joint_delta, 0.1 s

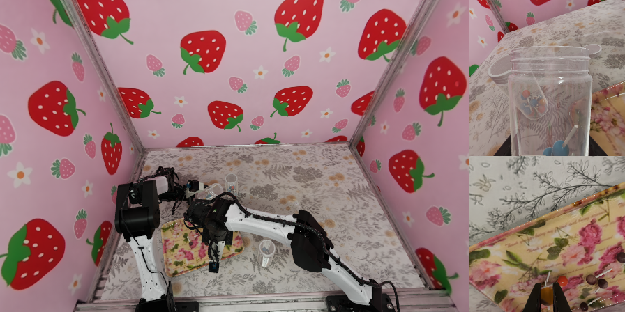R joints 66 138 124 -69 1 -110, 209 148 63, 6 10 -99, 9 99 11, 13. L joints 6 124 76 -39 73 104, 397 186 91, 12 -95 -28, -95 -3 -30, 54. Camera -104 77 866, 68 0 -74, -3 -100 -2

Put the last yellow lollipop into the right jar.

R452397418574466606494 L500500500500500500460
